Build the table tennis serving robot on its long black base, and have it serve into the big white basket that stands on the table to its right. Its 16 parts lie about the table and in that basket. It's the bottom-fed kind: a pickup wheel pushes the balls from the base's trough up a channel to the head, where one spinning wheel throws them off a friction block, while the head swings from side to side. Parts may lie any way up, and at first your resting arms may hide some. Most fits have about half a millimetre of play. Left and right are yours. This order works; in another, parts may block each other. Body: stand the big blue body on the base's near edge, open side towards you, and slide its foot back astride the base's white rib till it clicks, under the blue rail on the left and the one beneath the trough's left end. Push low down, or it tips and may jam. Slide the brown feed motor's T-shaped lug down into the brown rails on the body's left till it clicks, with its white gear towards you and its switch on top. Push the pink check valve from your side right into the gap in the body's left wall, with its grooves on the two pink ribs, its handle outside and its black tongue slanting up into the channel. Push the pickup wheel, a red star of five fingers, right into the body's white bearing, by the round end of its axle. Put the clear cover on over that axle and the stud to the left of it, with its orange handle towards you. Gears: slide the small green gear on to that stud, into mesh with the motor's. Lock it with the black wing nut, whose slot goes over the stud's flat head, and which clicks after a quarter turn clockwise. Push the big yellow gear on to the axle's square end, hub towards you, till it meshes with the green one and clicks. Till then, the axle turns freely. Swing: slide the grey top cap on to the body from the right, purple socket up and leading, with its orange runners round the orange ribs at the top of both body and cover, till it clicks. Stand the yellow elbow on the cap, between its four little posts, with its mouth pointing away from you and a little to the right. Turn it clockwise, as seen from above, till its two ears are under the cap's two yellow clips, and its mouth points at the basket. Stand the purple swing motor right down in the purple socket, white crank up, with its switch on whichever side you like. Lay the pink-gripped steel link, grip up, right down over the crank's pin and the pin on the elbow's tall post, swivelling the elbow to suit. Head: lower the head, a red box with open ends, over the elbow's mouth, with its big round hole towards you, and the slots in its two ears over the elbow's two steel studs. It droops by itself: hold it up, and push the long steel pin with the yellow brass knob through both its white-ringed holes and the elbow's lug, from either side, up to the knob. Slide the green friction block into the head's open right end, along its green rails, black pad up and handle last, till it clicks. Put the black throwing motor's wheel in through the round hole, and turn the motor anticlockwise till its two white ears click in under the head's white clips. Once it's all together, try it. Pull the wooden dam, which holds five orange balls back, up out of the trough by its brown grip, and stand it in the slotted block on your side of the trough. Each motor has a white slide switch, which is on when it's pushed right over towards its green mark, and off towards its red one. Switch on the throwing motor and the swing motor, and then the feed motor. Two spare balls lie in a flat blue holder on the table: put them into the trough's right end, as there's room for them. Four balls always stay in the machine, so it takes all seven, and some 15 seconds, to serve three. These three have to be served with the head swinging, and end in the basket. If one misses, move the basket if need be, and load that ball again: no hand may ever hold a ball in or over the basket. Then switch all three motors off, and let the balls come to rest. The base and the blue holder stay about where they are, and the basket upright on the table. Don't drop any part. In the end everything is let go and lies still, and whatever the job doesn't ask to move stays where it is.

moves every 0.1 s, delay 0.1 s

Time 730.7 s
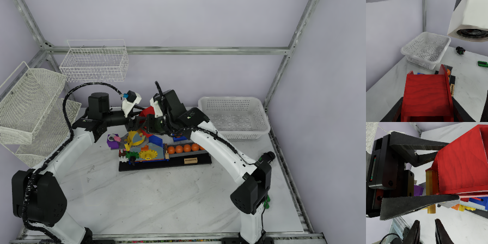C550 R461650369428560536570561537020 L466652385584533544547499412056

R507505490497499496500
R506505491497499497500
R506504492497499497500
R507504493497499497500
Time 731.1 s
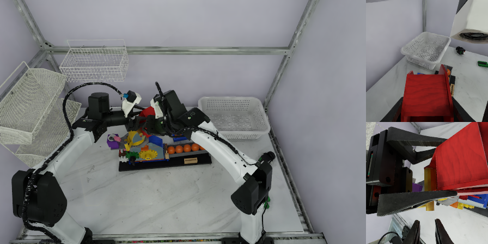C550 R462650368429561535570561537020 L466652385584533544547499412056

R506504492498499497500
R505503492498499498500
R505502493498499498500
R506503493498499498500
R506503493498499498500
R505503493498499498500
R505503493498499498500
R505503493498499498500
R505503493498499498500
R505503493498499498500
R505503493498499498500
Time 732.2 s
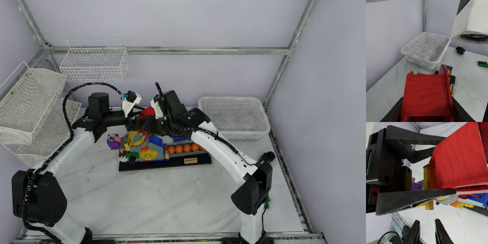C550 R462651368429562535571561537020 L466652385584533544547499412056

R504503494
R502502497
R501503498
R500503499
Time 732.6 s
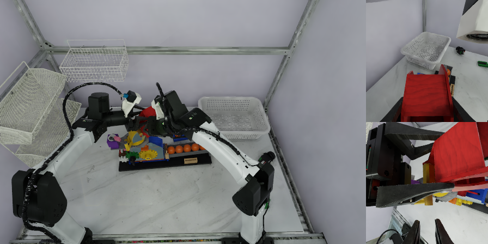C550 R463651366430563534571560536020 L466652385584533544547499412056

R500502499
R500502499
R500502499 L500500500500500500523
R500502499 L500500500500500500523
R501502500 L500499500500500500521
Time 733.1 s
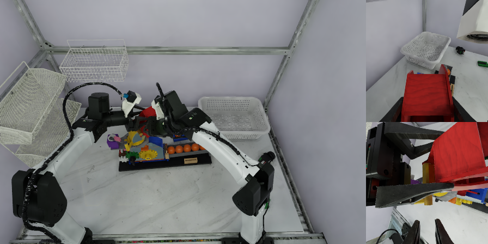C550 R463651366430563533571560536020 L466653384583535543547496412076

R501502500 L501494502504500500500
L500494502504500500500
L500494502504500500500
L500494502504500500500
L500494502504500500500
L500494502504500500500
L500494502504500500500
L500494502504500500500
L500494502504500500500
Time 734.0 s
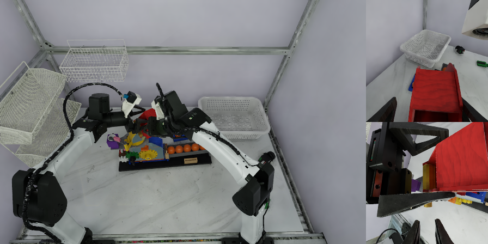C550 R463651366430563533571560536020 L466653385583535543548495412078

L500494502504501500500
L500494501503501500500
L501495501503501500500
L501495501
L501495501
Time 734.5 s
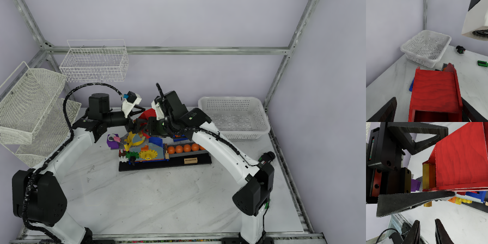C550 R463651366430563533571560536020 L466653385583535544548497412078

L501495501
L501495501
L501495501
L501495501
L501495501
L501495501
L500495501
L500495501
L500496501
L501496500
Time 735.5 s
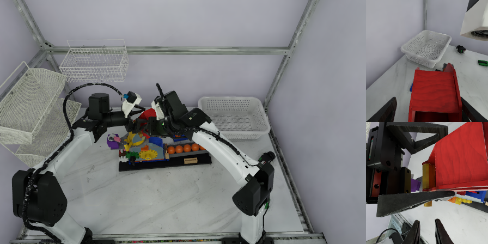C550 R463651366430563533571560536020 L466653385583534544547498412078

L501496500
L501496500
L501496500
L501496500
L501496500
L500496501
L500496501
L500496500
L501496499
L501496499
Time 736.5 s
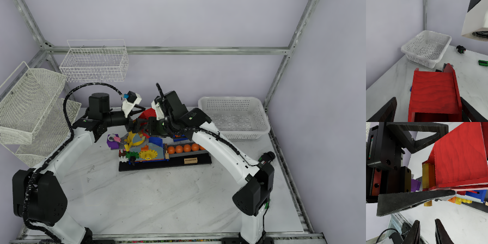C550 R463651366430563533571560536020 L466653385583534544547498412078

L500496500
L500496500
L500496500
L501496499
L500496499
L500496499
L500496499
L501496499
L501496499
L500496499
L500496499
L500497500
L500497499
L500497499
L500497500
L500497499
L500497499
L500497499
L500497499
L500496499
L500497499
L501497499
L495496496
L489494492
L485493489
L482491487
L484490486
L488489485
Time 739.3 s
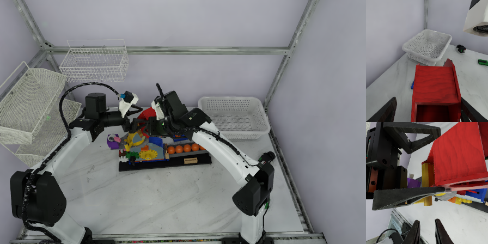C550 R463651366430563533571560536020 L463653385583535544548497412078

L490488486
L490489487
L491488487
L491488487
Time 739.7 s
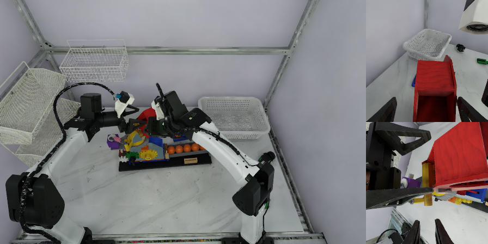C550 R463651366430563533571560536020 L459652383583536544548496412078

L492487488503502499500
L495487489503502499500
L498487490503502499500
L500487490503502498500
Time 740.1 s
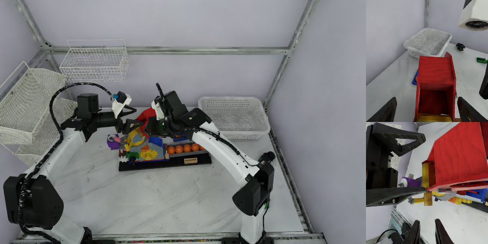C550 R463651366430563533571560536020 L457652382582536544548496413078

L500486491504502498500
L500486491504502498500
L500486491504502498500
L500486491504502498500
L500486491504502498500
L499486491504501498500
L499486491504501498500
L499488493503501499500
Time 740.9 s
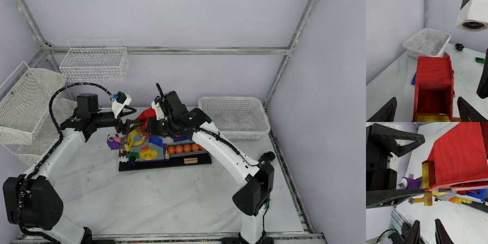C550 R463651366430563533571560536020 L457650381583535544548497412078

L499493495
L499496497
L499496497
L499496497
L499496497
L499496497
L499496497
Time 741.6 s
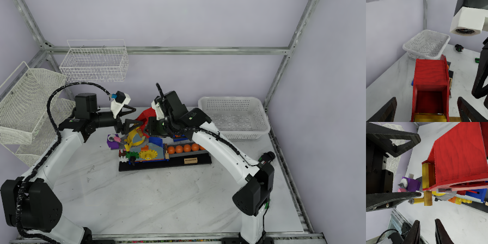C550 R463651366430563533571560536020 L457650381583535544547497412078

L500496497
L500497497
L500498498
L500498498
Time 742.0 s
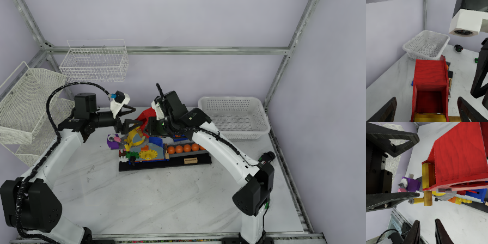C550 R463651366430563533571560536020 L457649381583534544547498412078

L500498498
L500498498
L500498498
L500498498
L500498498
L500499498
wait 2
L500502500
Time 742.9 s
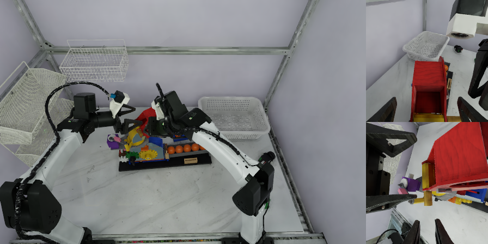C550 R463651366430563533571560536020 L457648380583534544547498412078

L500502500
R514498504501501498500 L489494495498499500500
R529496507502502497500 L477486490497497501500
R541495509503503496500 L468478486497496502500
R546495509504502495500 L472480485496493503500
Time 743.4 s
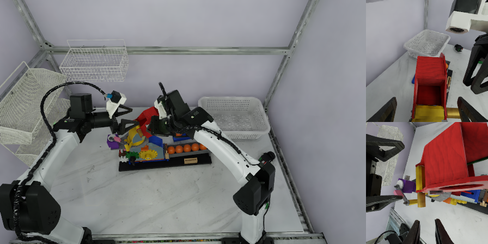C550 R468653369432565534573558535020 L453647379582535545549496413078

R545493508505501495500 L479488485493492504500
R543496508505500494500 L483501486489490504500
R543502507504500494504 L481509491488487505500
R543505506504500493500 L479513494488485506500
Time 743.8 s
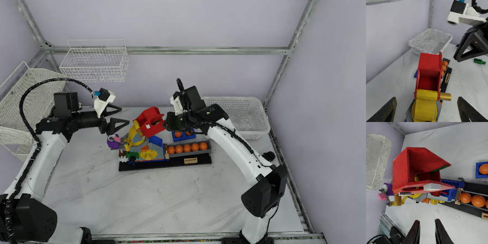C550 R484653375438567541579552533021 L445642374577540549556493418078

R543505505504500493500 L479513494488484507500
R542503503504500493500 L479516494487483507500
R543502502504500493500 L478519494486482506500
R543504500504500493500 L476520493486481506500
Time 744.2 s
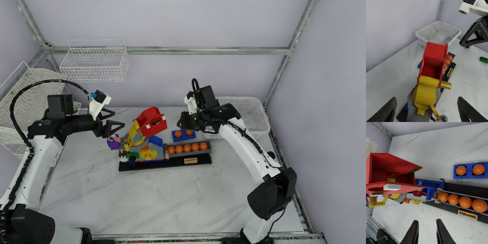C550 R499656379445571544583546531023 L440644371568548555567491426078

R529501498503499495500 L482518496488485505500
R529502496503499495500 L481518495488486505500
R532502497503499495500 L480519494488485505500
R540506496503500494500 L477519492487483506500
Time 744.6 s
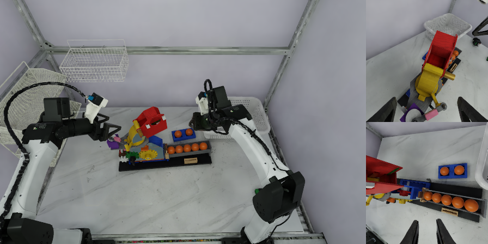C550 R509659380449573546586540531023 L436647368559556558575487435078

R530501497503500496500 L481515493490486505500
R529502494502499495505 L480516492490486505500
R530503493502499495505 L478518491489485505500
R538507491501500494500 L476520488488483506500
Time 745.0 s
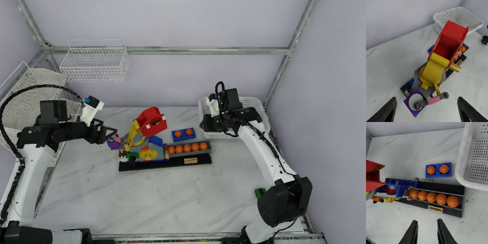C550 R521661380454574549589535530028 L431649365550562560582487445078

R529504492501500495500 L481516492490486505500
R528504490501499495500 L480516490490486506500
R529506488501498495500 L477518488490484506500
R537509486500499494500 L474519485489482507500
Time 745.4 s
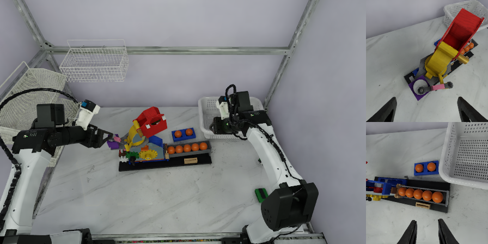C550 R531663380459576551591531528028 L427651362542568561588487454078

R529505489500500495500 L479516489491486505500
R525505487500499495500 L478515488490485506500
R527508484500498495500 L476517486489484506500
R535512480499499494500 L474519482488482507500
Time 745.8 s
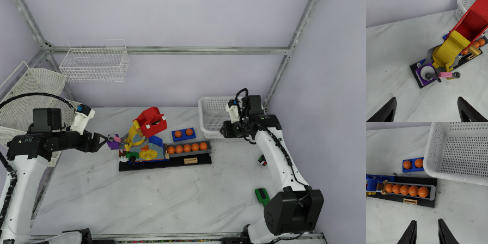C550 R542667377464578552593525526028 L421654357531574560593489466078

R527507485499500495500 L479515486491486506500
R523507483499499495506 L478515485491485506500
R524509480499498495506 L476516483490484507500
R533513476498500494500 L472518479489482507500
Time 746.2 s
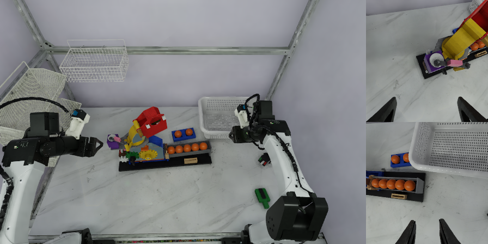C550 R553670373470580552595520524034 L416656351520578559597492478078

R525508481498500496500 L478515484491485506500
R521509480498498496500 L477515482491485507500
R522512477498498496500 L476515480490484507500
R527516471497499495500 L473516476489482508500
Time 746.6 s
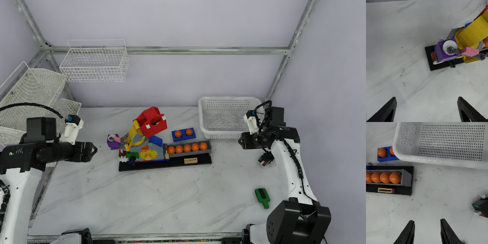C550 R562672369475581552596516521034 L412657346511582556599495488078

R520510478498499497500 L478513482491486507500
R516510477497498497500 L484511489493490505500
R518513474497498497500 L488510496494493504500
R522518467496499496500 L490510498495494503500
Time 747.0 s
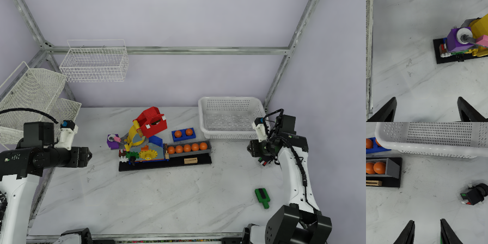C550 R572677362480583552597511519034 L408659341503585553600499497078

R515512474496499497500 L492509499495495502500
R511511473497497497500 L492508500496495502500
R513514471496497497500 L493507500496495502500
R518520463495499497500 L493507501496495502500
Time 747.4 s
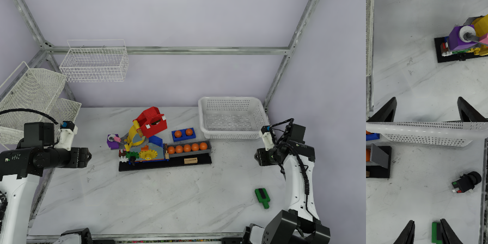C550 R579681354485585550598507517034 L408659341502585553600499498078

R511514472496499499500 L493507501496496502500
R507515471496498499500 L493507501496496502500
R507516468496497499500 L493507501496496502500
R509521461495498499500 L493507501497496502500
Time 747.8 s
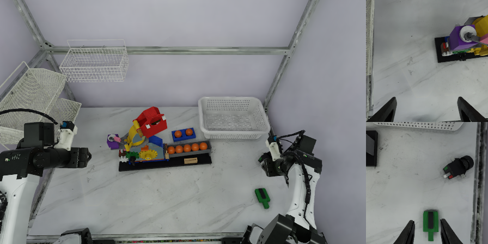C550 R586686346489587549599504515034 L408659341502585552600499498078

R504515471496498500500 L493507501497496502500
R499516471496497500500 L493507501497496502500
R499519468495497501500 L493506502497496502500
R501523460495498501500 L493506502497496502500
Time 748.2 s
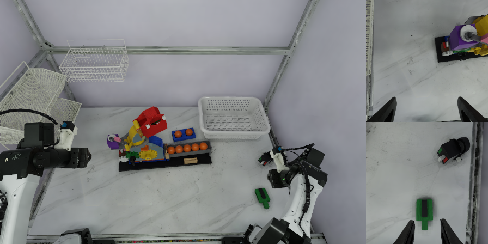C550 R589690337493588547599501514034 L408660341502585552600499499078

R498517470496498501500 L494505502497497502500
R493519472496496502500 L494505502497497502500
R491522471496496502500 L495505502497497502500
R492527466495498503500 L495505502497497502500
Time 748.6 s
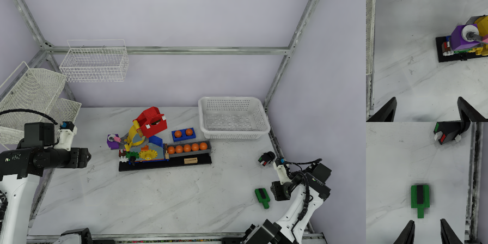C550 R592696328496590544599499512034 L407660341501585552600499499078

R491521474496498503500 L495505502497497502500
R490520484498497503500 L496505502497497501500
R489520490498497503500 L496505502497498501500
R490521492499497503500 L496505502497498501500
